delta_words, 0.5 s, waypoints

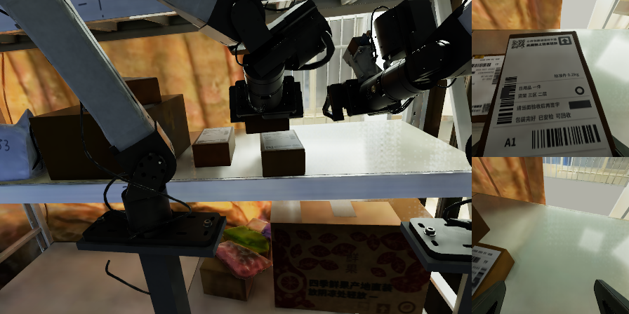R 225 125 571, -19 42 89, 98 1 21, 92. L 50 117 539, 7 56 83, 100 -1 -9, 82. Camera 236, -3 35 94, 100 9 0

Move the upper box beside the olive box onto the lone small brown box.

R right 0 tipaway 0 open 1 L right 33 down 18 near 9 tipaway 2 ccw 1 tipright 3 close 41
